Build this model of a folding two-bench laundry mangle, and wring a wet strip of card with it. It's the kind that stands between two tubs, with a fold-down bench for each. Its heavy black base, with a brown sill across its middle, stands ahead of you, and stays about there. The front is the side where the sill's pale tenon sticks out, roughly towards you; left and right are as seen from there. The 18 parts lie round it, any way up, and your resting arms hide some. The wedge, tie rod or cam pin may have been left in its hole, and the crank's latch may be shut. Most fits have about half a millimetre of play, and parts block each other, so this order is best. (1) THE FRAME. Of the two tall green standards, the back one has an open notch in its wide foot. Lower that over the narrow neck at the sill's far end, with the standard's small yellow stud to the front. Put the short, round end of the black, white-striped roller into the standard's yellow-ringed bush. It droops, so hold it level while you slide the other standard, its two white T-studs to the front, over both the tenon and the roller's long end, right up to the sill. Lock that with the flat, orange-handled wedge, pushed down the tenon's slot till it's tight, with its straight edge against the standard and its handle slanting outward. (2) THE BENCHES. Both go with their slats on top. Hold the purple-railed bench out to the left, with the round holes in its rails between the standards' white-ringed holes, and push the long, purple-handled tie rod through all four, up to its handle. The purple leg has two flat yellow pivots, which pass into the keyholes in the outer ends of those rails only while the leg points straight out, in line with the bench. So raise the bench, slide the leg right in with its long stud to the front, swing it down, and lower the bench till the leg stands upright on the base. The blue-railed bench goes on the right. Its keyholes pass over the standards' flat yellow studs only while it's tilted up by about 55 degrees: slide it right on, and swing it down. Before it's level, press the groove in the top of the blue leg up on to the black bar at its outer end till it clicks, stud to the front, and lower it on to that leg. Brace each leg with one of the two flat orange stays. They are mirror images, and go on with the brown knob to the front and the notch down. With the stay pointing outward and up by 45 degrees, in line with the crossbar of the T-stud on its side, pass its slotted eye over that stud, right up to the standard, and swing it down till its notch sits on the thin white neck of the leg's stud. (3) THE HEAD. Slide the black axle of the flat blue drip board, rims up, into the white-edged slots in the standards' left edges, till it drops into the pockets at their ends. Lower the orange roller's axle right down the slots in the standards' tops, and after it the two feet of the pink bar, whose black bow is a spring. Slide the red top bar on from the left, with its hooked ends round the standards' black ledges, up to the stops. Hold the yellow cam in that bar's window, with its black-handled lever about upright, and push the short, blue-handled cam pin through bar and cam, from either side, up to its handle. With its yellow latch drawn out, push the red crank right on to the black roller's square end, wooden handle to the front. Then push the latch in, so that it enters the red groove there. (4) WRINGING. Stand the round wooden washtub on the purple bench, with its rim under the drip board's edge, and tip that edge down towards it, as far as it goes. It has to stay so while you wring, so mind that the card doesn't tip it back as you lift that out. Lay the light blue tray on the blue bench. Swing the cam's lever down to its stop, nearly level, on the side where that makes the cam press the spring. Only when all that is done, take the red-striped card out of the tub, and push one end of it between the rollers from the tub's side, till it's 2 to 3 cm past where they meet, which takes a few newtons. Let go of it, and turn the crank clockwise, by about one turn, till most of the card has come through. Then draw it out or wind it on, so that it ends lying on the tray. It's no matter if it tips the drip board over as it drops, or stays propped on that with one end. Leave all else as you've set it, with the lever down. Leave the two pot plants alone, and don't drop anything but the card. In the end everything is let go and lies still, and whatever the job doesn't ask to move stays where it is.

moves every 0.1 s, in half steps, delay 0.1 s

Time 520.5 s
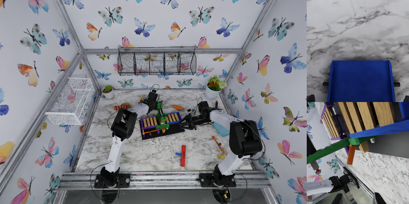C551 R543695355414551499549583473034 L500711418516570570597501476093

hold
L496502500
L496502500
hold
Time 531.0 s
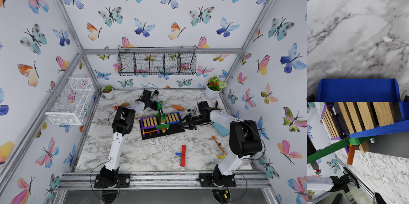C551 R543695355414551499549583473034 L505717424548568555576500435093

L487480481
L470476459490500508500
L453474436477498515500
L449474434473496517500
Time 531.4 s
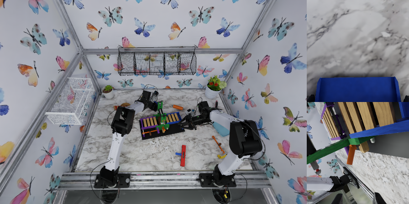C551 R543695355414551499549583473034 L504718422548569554575500434093

L453456442473496521500
L458438452473496525500
L468414464479498523500
L477388477487498521500
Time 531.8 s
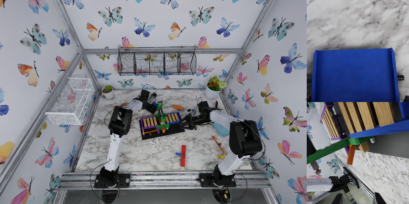C551 R543695355414551499549583473034 L498717414540581543576496435093

L485414481493498516500
L489446483495498512500
L495470486498498508500
L498476494500498506500
